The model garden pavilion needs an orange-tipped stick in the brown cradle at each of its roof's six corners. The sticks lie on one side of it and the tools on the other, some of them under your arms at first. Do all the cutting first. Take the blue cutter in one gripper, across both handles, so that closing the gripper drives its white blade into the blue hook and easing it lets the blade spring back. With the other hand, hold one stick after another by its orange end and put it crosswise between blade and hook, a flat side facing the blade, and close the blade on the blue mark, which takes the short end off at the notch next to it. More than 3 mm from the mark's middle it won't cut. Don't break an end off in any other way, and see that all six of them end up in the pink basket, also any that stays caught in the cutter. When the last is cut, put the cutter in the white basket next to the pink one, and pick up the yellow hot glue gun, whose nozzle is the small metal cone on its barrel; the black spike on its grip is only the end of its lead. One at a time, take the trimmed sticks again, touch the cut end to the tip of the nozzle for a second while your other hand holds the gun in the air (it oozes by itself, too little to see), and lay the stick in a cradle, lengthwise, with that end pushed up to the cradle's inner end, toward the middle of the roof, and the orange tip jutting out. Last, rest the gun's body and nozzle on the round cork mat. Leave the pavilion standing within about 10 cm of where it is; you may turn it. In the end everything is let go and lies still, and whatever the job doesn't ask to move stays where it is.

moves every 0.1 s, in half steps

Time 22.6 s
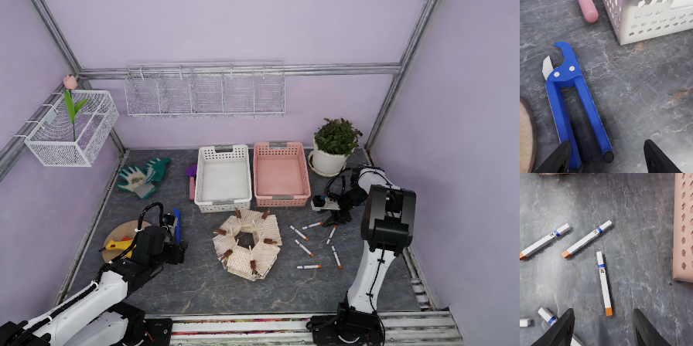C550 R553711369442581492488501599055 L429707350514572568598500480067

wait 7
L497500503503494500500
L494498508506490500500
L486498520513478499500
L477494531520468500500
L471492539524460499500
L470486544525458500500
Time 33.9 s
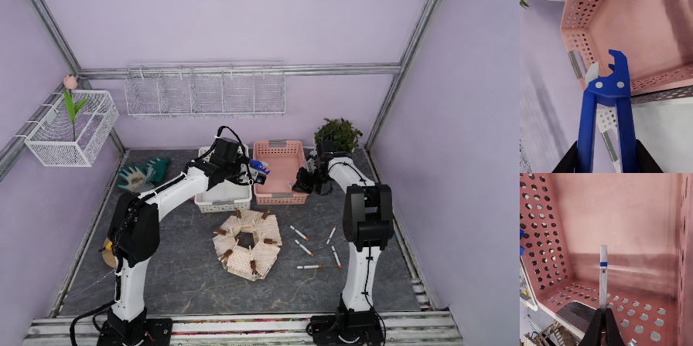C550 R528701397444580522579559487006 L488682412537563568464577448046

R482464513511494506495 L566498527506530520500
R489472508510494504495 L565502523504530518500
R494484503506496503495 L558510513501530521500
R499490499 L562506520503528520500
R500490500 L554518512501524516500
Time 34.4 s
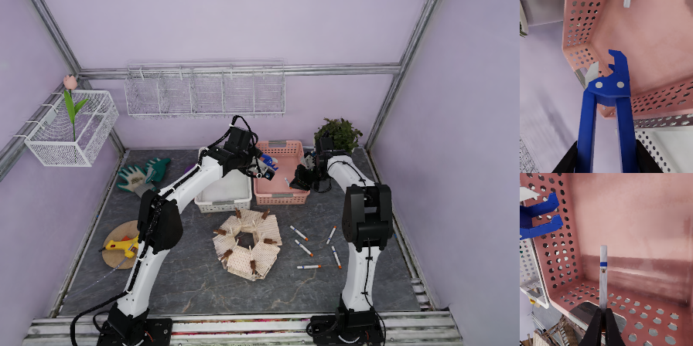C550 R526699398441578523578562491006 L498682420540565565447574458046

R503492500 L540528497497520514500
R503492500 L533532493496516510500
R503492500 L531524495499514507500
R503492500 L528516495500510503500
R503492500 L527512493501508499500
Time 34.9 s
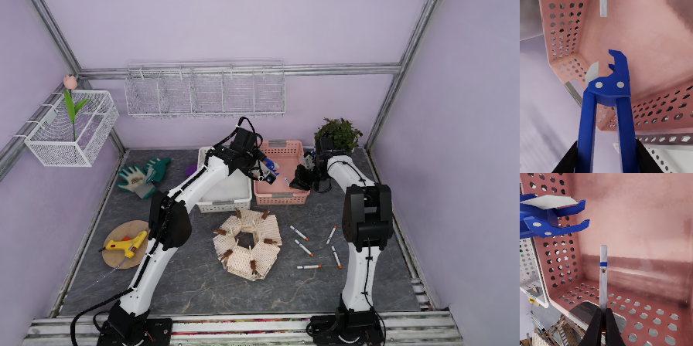C550 R526698398441577523578562492006 L500688421538570560439568460046

R503492500 L527508493503506497500
R503492500 L525512495503506494500
R503494500 L525506497503506494500
L527494499504504493500
L528478500509504492500
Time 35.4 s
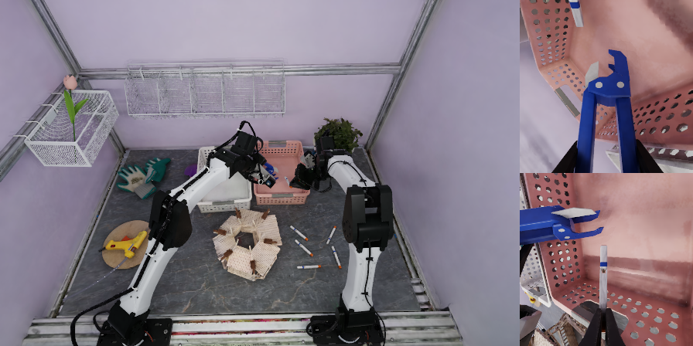C550 R526697399441577524578562492006 L500693420537572558437566459046

L527478502509504492500
L525480500507504493500
L525478497506504492500
L524480499504504493500
L518482499504504493500
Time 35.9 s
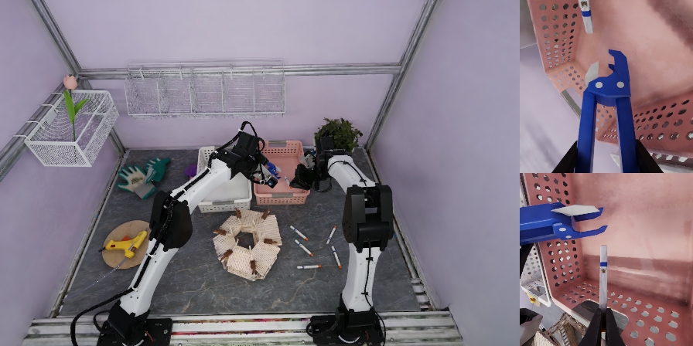C550 R526697398441577524578562492006 L502692419540570559438568461046

L508484503
L501490504
L499494504
L497496503
L496496501
L497496500
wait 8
L510498490496506496500
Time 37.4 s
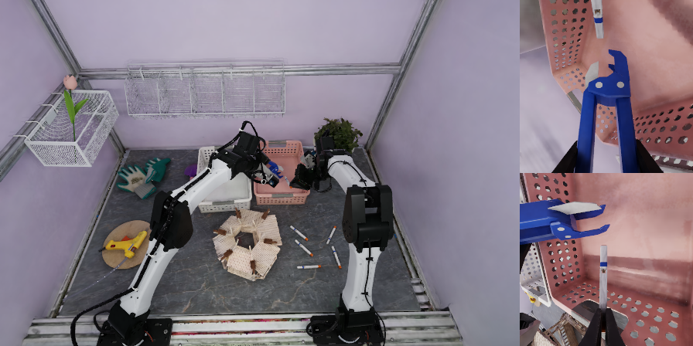C550 R526697398441577524578562492006 L504691419542569559439570463046

L523498480493514490500
L527500476490516490500
L526500472489518489500
L523502472487516490500
L520504472487514493500
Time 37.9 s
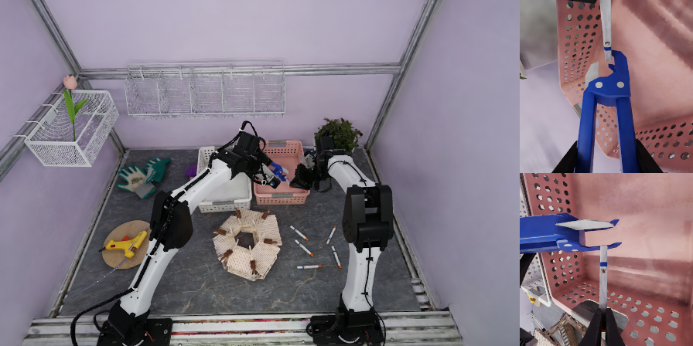C550 R526697398441577524578562492006 L507691417550568553440572464046

L516506473489512494500
L512506475489512494500
L510504476489512494500
L510506476489510497500
L509506475489510497500
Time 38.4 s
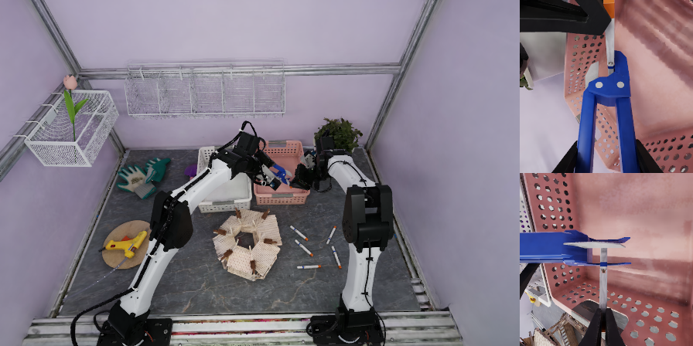C550 R526697398441577524578562492006 L510691413557568546441573465046

L507506476490508499500
L504504482493506499500
L502506484493504501500
L499506487493504501500
L499504490494504500500
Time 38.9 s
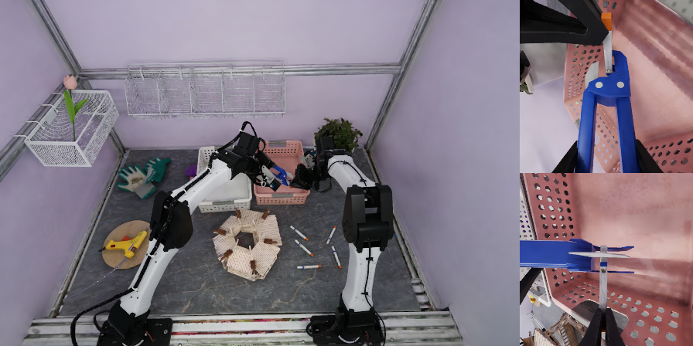C550 R526697398441577524578562492006 L511691412558568544441573464046

L499502490
L500502492
L500502492
L499502493
hold
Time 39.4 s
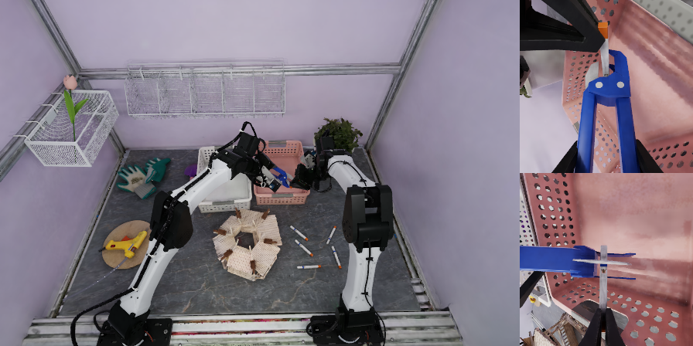C550 R526697398441577524578562492006 L511692411559569542441572464046

hold
hold
hold
L500498500501500501483
L500498500501500501483
L500496500501500501490
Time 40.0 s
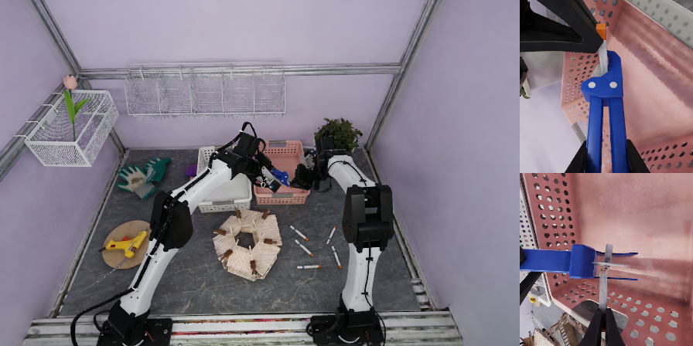C550 R526697398441577523578562492006 L511692410559570541441572463031

L499496501
L497496503
L500496503
L500494503501498499516
L500496503500498500516
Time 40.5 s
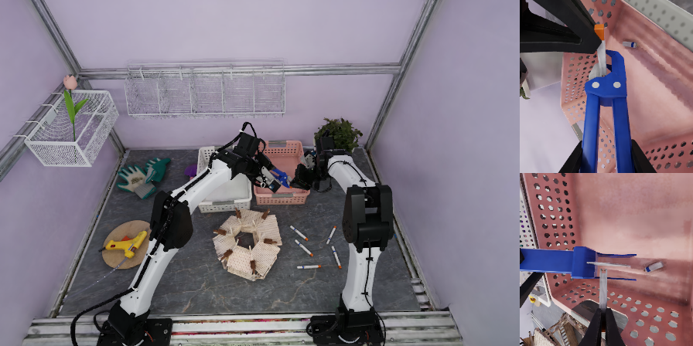C550 R526697398441577523578562492006 L511692410559570541440572464043

L500496503500498500508
L499494504
L500496506
L501498504
L500504503
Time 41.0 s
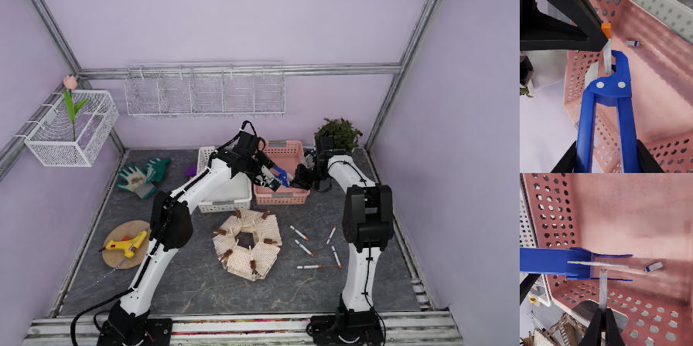C550 R526697398441577523578562492006 L511690411559569542441572464047

L499508501
L499508501
L500508500
L500508500
L500506500
L500506500
L500506500
L500506500
L500506500
L500506500
L500506500
L500506500
L500506500
L500506500
L500506500
L500506500
L501506499
L501506499
L500506500
L500504500
L500504500
L500504500
L500504500
L500504500
L496504510506496503500
L487502521508490506500
R506482500 L484500524510488507500
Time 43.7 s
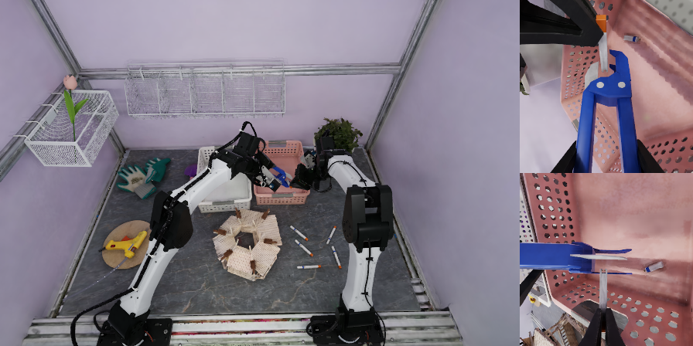C550 R526697398441577524578562492006 L510692412556570544440571463047

R511462497 L484494527513488507500
R507452473507496493495 L487492524511492506500
R503448449517490486495 L489494520510494504500
R498448421523484478495 L491494517508496503500
R496446414528480475495 L493494516508498503500
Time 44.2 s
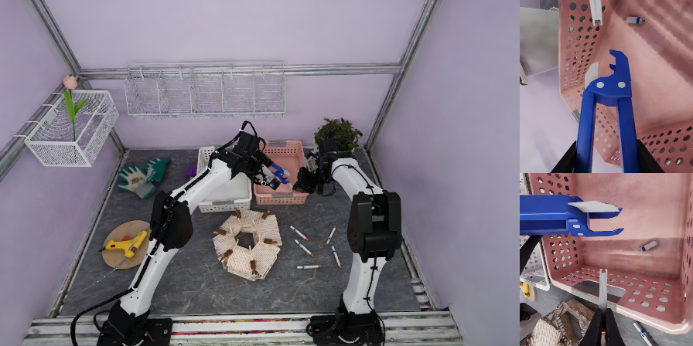C550 R528692390445580524582557496006 L508691415553569550440571464047

R489452432531480478495 L493496513508498503500
R491464433531478475495 L493496513507498504500
R496474431533480473495 L491496514507498504500
R498480441527482476495 L493492513508498503500
R515496449531480475495 L493492516508498503500
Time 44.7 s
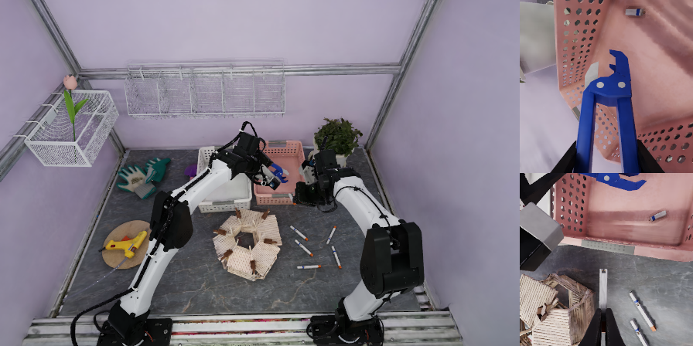C550 R526688374453583531588545514006 L508691416551569552440571465047

R531516461534480472495 L491490517508498503500
R530526468528484475495 L491492514507498501500
R530534482530482476495 L491492517507498501500
R530540502536480476495 L490492518508498503500
R528542503534480478495 L490492518508498503500
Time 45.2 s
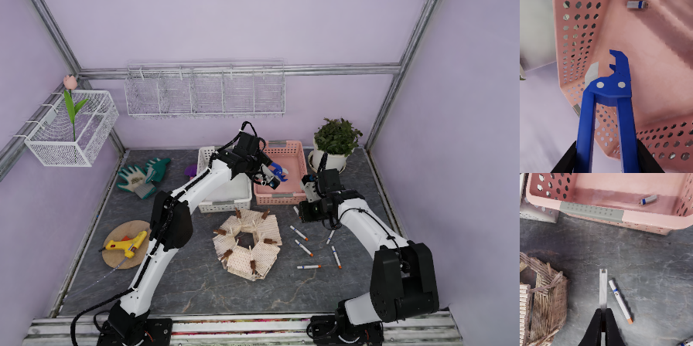C550 R532698365461585536591529529006 L507691417550568554439572466047

R527550510534480475495 L489492520508498503500
R527548521538480476495 L487492521508498503500
R524542524537482478495 L487494521508498503500
R521536524536484479495 L487494521508496503500
R515524530535486482495 L490494521508496503500
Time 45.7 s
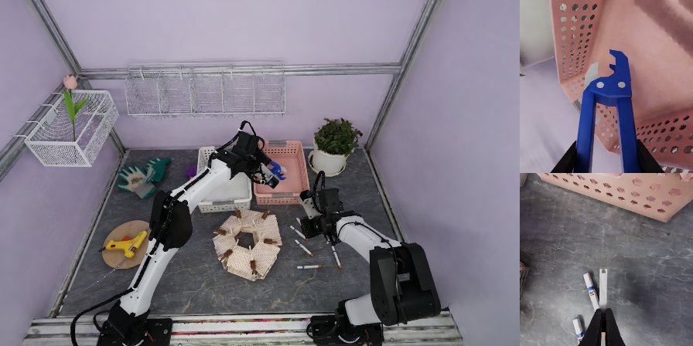C550 R536712363468585543590513542006 L506691418548567556439572467047

R514522528531488483495 L491494520507498501500
R511512526524490487495 L491496517507498501500
R507510524520494492495 L493496516507498501500
R506512520514496494495 L493496516506498500500
R506516514510498496495 L493498513
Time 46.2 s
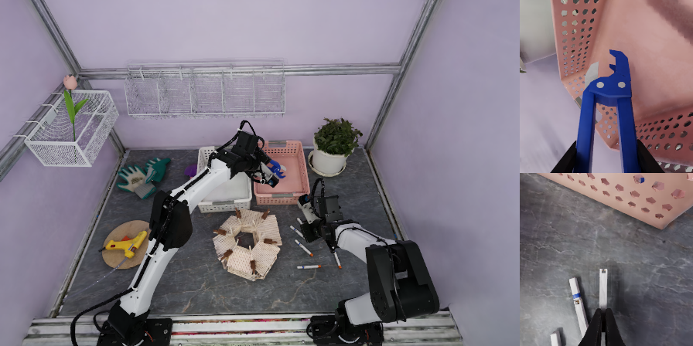C550 R538716365470582550588504547006 L506690419548566557439572468047

R506514511507498496495 L494500511
R506512511507498496495 L494500508
R504514510506498497495 L496502507
R504516507 L500502503
R504514507
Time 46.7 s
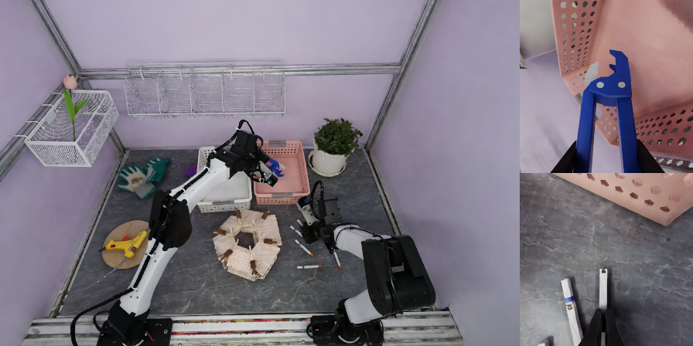C550 R538719366471581550588502548006 L505689421547566559439573468047

R501508507
R503506506 L501504499
R503506503 L501504499
R503504500
R503504500
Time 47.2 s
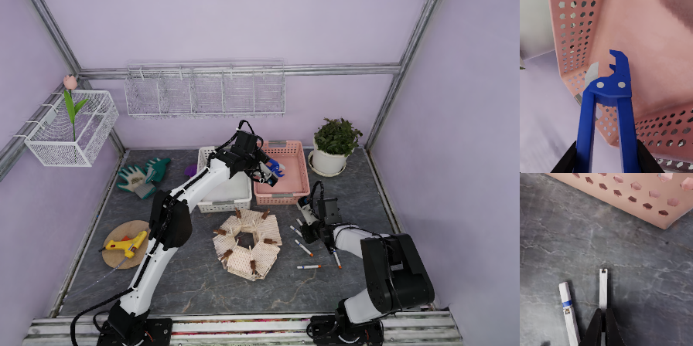C550 R538719367471580551588502548006 L505690421547566559439572468047

R503506500
R503504500
R503504497
R503504497
R503504497
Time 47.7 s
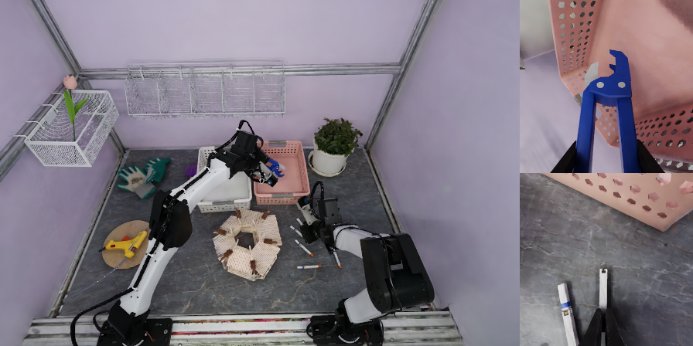C550 R538719367470580552588501548006 L505690421547566559439572468047

R501504496
R501504496
R501504496
R501504496
R501504496
R501504496
R501504496
R501504496
R501504496
R501504496
R501504496
R500504497
R500504497
R500504497
R500504497
R500504497499500501515
R500504497499500501515
R499504496499500501512
R496504493
R494504494
R493504493
R493486493
R493466493
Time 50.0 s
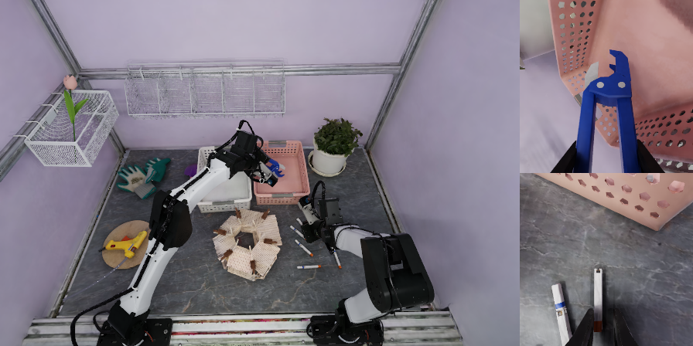C550 R539719368471580553588500547020 L505690421547566559439572468047

R494448489497496500500
R493432490500494500500
R492436489506482500500
R490442490510472501500
R487454490511470503500
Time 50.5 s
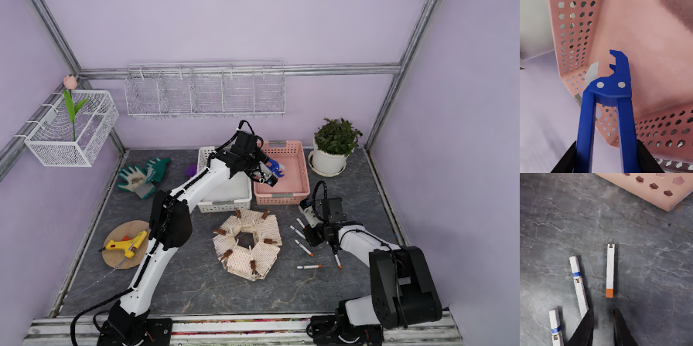C550 R540717360471585544585502552020 L505690421547566559439572468047

R484460493513470504506
R480460497514470506506
R479460498516472507500
R480462500514474506500
R480464503516480507500
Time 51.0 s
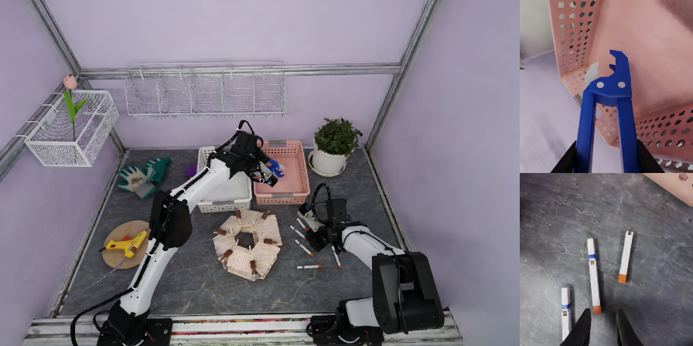C550 R540716356466586538578503563025 L505690421547566559439572468047

R482466501513480507500
R484466501513480507500
R484464504514482509500
R483464511516486507500
R481462515517490509500
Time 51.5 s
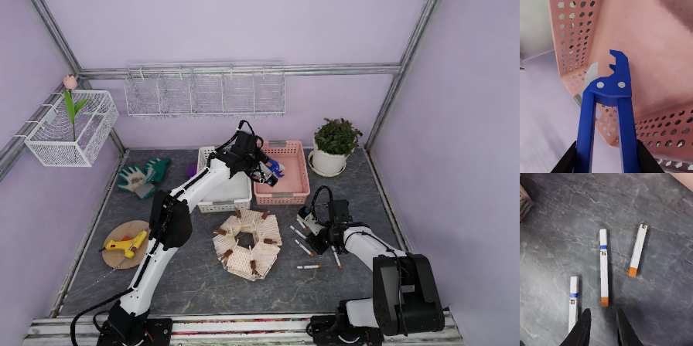C550 R540716353464586535573503568025 L505690421547566559439572468047

R483464517516492507500
R483464517514494509500
R483464520514494509500
R486468520514496509500
R490476518511496506500
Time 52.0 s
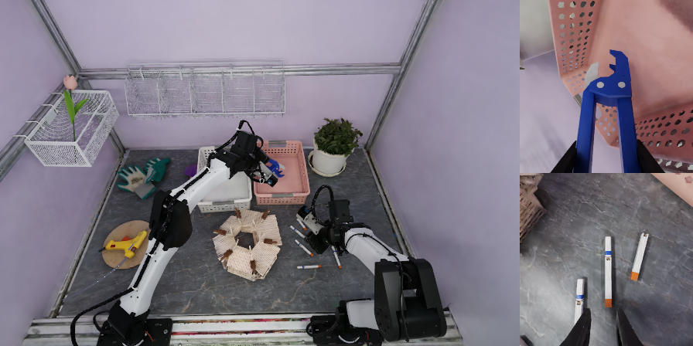C550 R539714353460584536571503570025 L505690421547566559439572468047

R494482517508498503500
R497486514507500501500
R498490513
R500494508
R501496504
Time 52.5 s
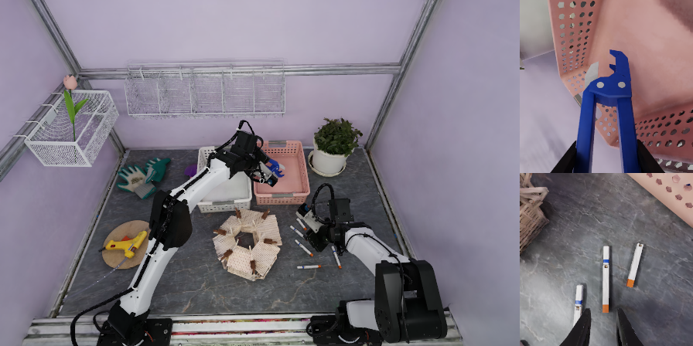C550 R538712355459582539571502571025 L505690421547566559439572468047

hold
hold
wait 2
R501516499
R499530499
R499542499
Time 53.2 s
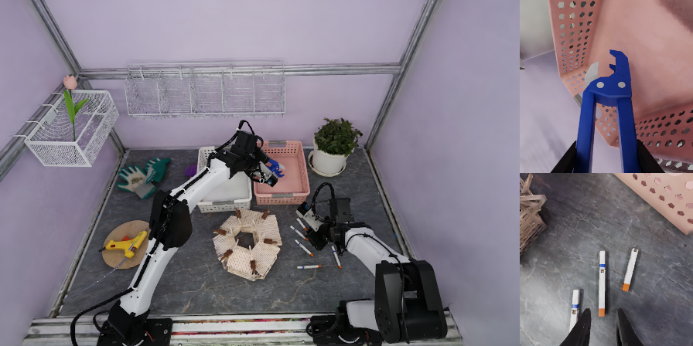C550 R538712357459581542571500571025 L505690421547566559439572468047

R500556492493500499500
R500554489493500499500
R500548492
R499534490
R499528490
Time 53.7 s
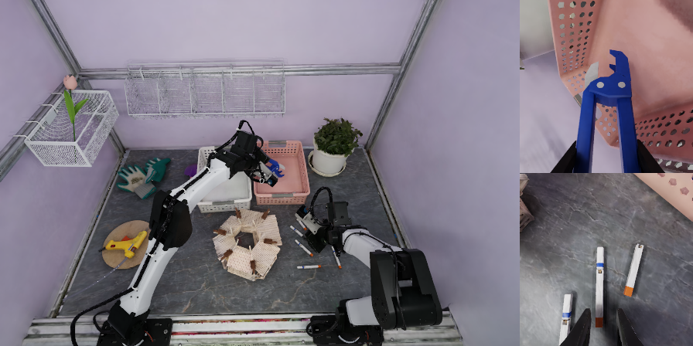C550 R538717357459581542571500571025 L505690421547566559439572468047

R499524487494500500500
R499524484493500499500
R499526482490500499500
R500526480490500499500
R500522483490500499500
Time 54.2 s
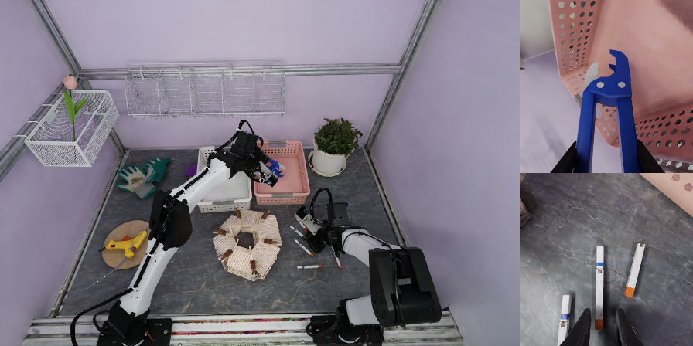C550 R538719357459582541571500571025 L505690421547566559439572468047

R500514489494500500475
R500506494497500500475
R500506494499502499492
R500506494499502499495
R503506494497500497495
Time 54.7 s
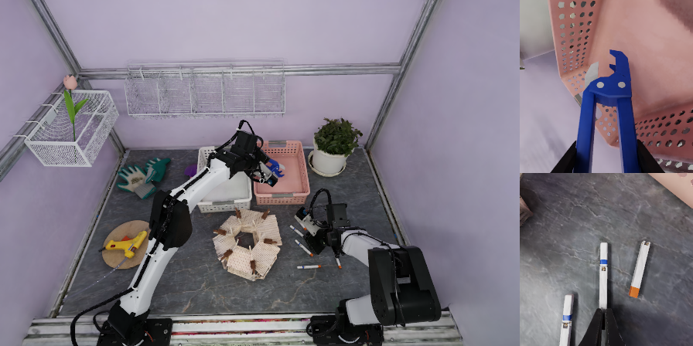C550 R537719357459581541571501571006 L505690421547566559439572468047

R504506493496500499495
R504484493
R504462493
R503436503499504501495
R501416516504508504495
R500398548511520514495
